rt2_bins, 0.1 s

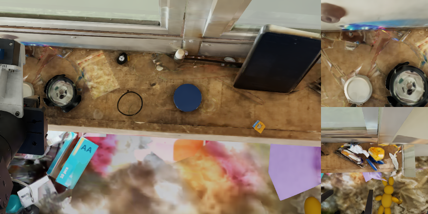R 271 -275 319, 47 0 -88, -1 -100 -1, 93. L 313 294 42, 52 -3 -86, -4 -100 1, 27. Camera 238 105 726, 12 0 -99, 7 -100 1

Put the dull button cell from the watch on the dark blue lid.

0 128 128 128 128 128 128 0 127 123 127 128 130 128 224
